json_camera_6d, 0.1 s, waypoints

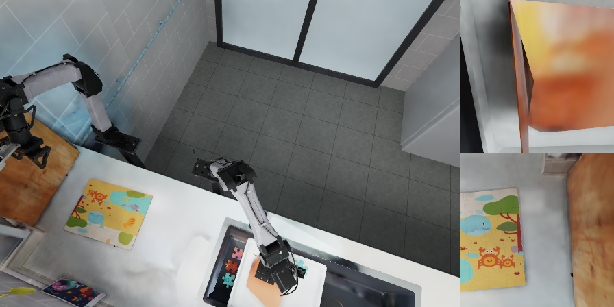R -669 25 900, -15 78 61, -94 -31 16, 92. L 145 395 976, 10 46 88, -39 83 -40, 92. Camera 1323, 0 -43 -90
{"right": {"position": [-0.669, 0.025, 0.900], "rotation": [-0.316, 0.545, -0.777, -0.937, -0.309, 0.164], "gripper": 0.092}, "left": {"position": [0.145, 0.395, 0.976], "rotation": [0.917, 0.300, -0.262, -0.385, 0.834, -0.396], "gripper": 0.092}}

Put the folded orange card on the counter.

{"right": {"position": [-0.669, 0.025, 0.900], "rotation": [-0.316, 0.545, -0.777, -0.937, -0.309, 0.164], "gripper": 0.092}, "left": {"position": [0.157, 0.396, 0.976], "rotation": [0.941, 0.228, -0.251, -0.315, 0.861, -0.400], "gripper": 0.092}}
